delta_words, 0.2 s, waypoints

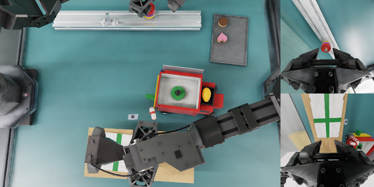R -16 663 -8, 0 100 0, 12 0 99, 53. L -3 724 454, 0 100 0, -50 0 -87, 56. Camera 796, -4 97 23, 100 4 0

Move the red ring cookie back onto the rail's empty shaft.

R down 1 tipaway 0 close 1 L up 1 tipaway 0 close 31
